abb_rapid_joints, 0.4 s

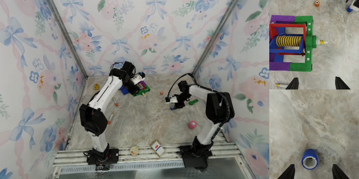R joints 4 107 70 -51 -15 -86, 338 -241 47, 3 26 -97, 100 0 3, 55. L joints -26 102 106 -68 15 28, 359 81 249, 26 -42 -87, -85 -52 0, 53. Camera -123 113 859, 62 -3 -78, -5 -100 1
T_ROB_R: MoveAbsJ [3.5,106.7,70.2,-50.8,-14.5,-86.4], vmax, fine, tool0;
T_ROB_R: g_MoveTo 55.1;
T_ROB_L: MoveAbsJ [-26.3,102.3,105.7,-67.7,15.0,28.4], vmax, fine, tool0;
T_ROB_L: g_MoveTo 53.4;

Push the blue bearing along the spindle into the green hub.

T_ROB_R: MoveAbsJ [4.3,108.4,68.5,-48.6,-14.5,-85.5], vmax, fine, tool0;
T_ROB_R: g_MoveTo 56.1;
T_ROB_L: g_MoveTo 53.6;
